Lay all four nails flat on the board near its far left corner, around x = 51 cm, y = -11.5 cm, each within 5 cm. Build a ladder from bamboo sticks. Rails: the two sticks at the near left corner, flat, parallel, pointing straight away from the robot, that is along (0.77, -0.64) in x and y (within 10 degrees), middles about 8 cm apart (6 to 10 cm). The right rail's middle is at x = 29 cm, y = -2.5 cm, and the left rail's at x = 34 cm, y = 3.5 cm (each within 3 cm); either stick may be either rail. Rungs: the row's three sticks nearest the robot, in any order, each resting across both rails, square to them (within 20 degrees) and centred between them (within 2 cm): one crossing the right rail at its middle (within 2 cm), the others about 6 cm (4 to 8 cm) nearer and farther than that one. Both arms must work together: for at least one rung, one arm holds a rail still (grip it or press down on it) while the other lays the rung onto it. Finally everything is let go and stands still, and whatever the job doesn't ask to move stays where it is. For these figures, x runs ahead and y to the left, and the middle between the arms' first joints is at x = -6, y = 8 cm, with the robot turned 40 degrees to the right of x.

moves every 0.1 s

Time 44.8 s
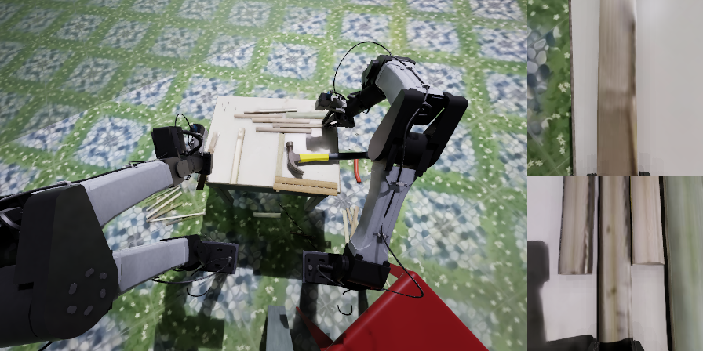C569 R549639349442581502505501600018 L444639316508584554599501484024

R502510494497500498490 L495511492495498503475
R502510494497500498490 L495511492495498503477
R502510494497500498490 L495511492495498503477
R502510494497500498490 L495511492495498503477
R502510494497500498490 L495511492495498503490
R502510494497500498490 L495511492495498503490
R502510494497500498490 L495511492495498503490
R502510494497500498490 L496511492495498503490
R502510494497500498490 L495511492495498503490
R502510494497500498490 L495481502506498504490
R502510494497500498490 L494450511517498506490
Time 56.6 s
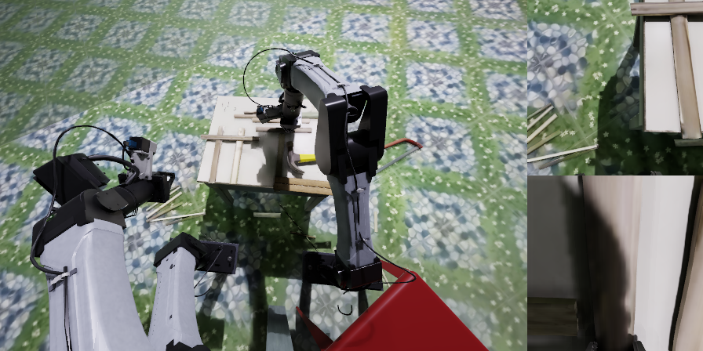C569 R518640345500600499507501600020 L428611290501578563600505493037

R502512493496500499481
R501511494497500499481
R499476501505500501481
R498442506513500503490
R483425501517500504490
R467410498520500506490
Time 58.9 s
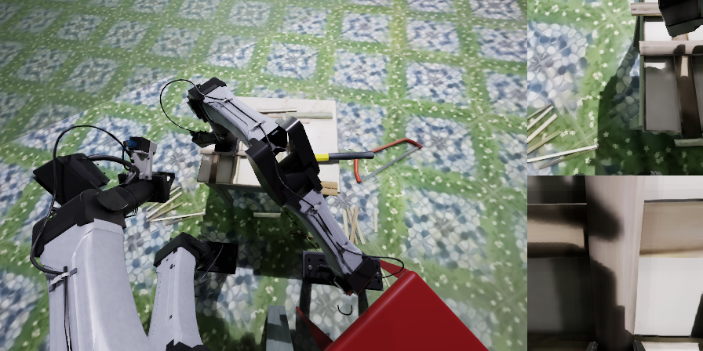C569 R468638321501600498508502600020 L428611290501578563600505493037

R495499501
R496499500
R496500500
R497499499
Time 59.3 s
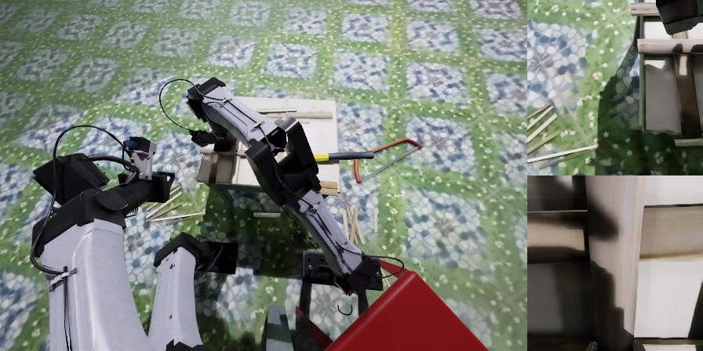C569 R467638321501600498509502600020 L428611290501578563600505493037

R498500499
hold
hold
R501499500500500500521
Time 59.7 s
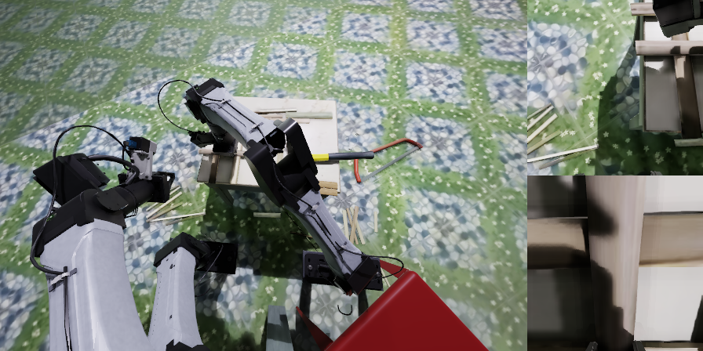C569 R467638321502600498509501600021 L428611290501578563600505493037

R501499500500500500521
R501497501501500500517
R501496501
R498470504506500504500
R495444507510500509500
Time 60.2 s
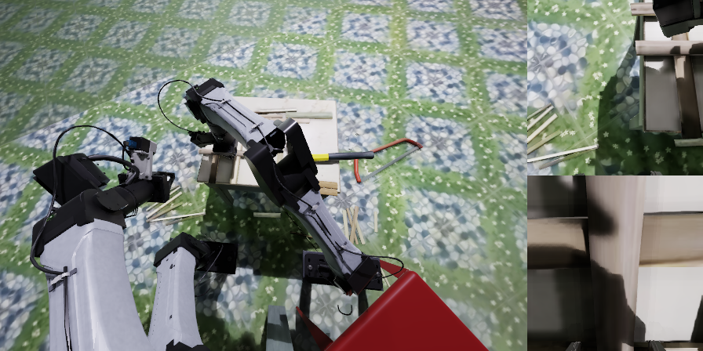C569 R467637321501600499509501600039 L428611290501578563600505493037

R506430516513499512500
R518420525515499515500
R539442536511498513500
R559471544506497509500
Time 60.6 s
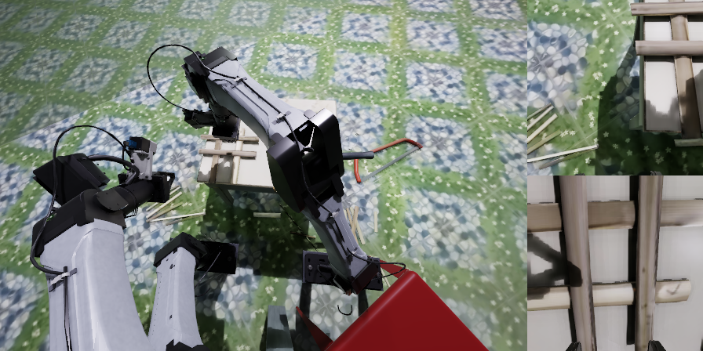C569 R472619329489599512510489599039 L428611290501578563600505493037

R569494545502496507500
R567502542500494506500
R561497540501491507500
R556497541502490508500
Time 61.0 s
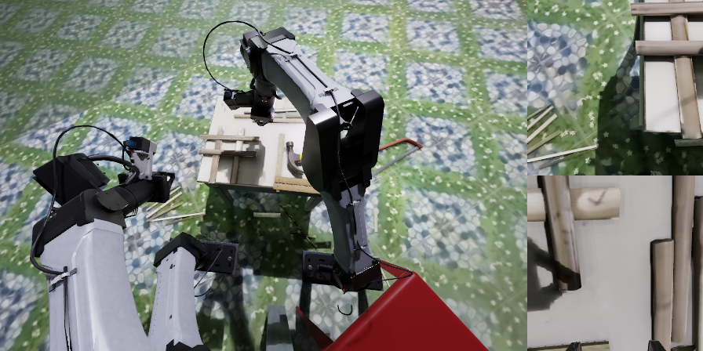C569 R496621345486598513511489599039 L428611290501578563600505493037

R552505540501490508500
R551513536500491508500
R533520522498492506500
R516521511496493505500
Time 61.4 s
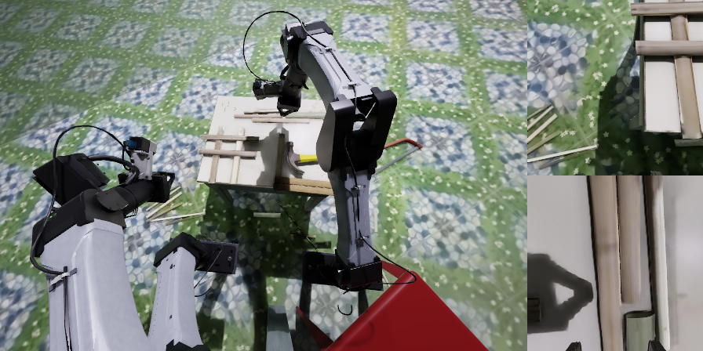C569 R513627356482598511509491599039 L428611290501578563600505493037

R502511503498494504500
R495502502500495504500
R497495500501496504500
R497495500501497504500
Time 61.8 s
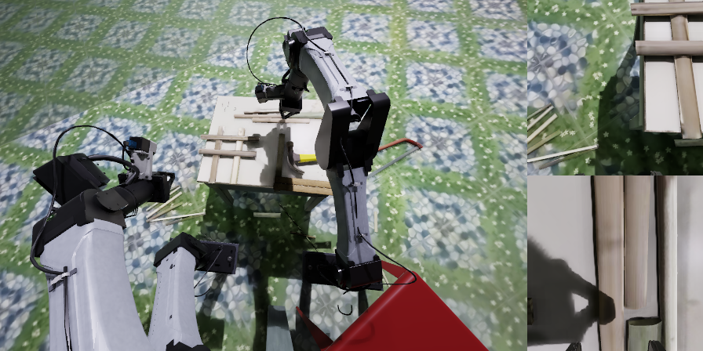C569 R513630356481598508506493600039 L428611290501578563600505493037

R497495500501497503500
R498495500500498503500
R498495500500498503500
R499495502
